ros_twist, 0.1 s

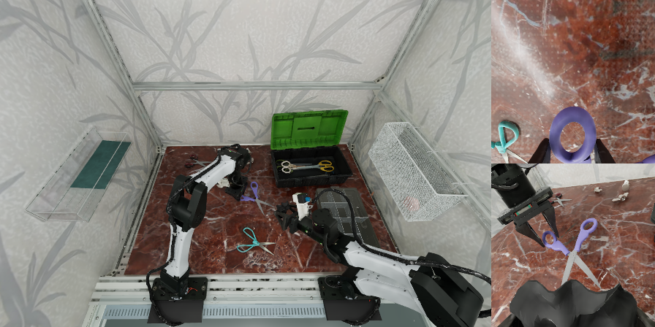R 251 -88 139, 70 64 -33, 54 -77 -35, 77. L 350 88 79, -8 -14 -99, 91 -42 -2, 32. Camera -111 52 879, 63 1 -77, 0 -100 -1

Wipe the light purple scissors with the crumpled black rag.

right_twist: {linear: {x: 0.000, y: 0.000, z: 0.000}, angular: {x: 0.03, y: 0.01, z: 0.04}}
right_gripper: {position: 0.036}
left_twist: {linear: {x: 0.000, y: 0.000, z: 0.000}, angular: {x: 0.00, y: 0.00, z: 0.00}}
left_gripper: {position: 0.000}
